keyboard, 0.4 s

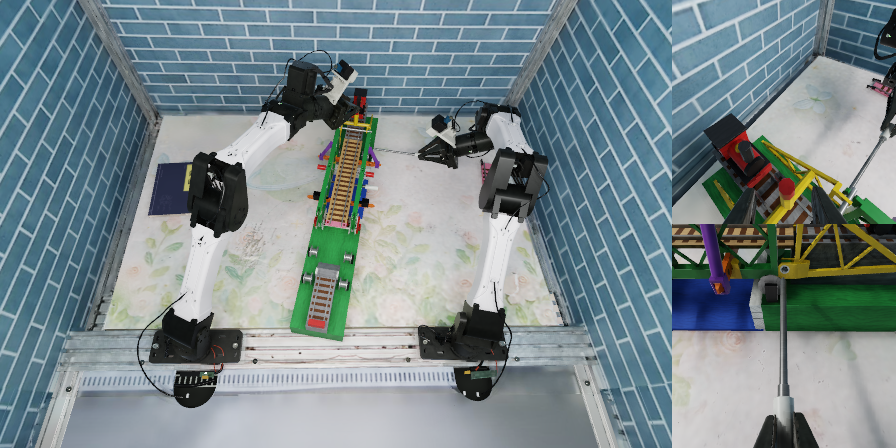R 264 790 674, -85 51 13, 16 1 99, 12. L 55 676 739, 75 40 53, 58 0 -82, 36. Camera 890, 2 87 49, 100 -2 0

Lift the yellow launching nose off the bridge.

R> x12 L> d6 f13 w3 k1 q1 x1
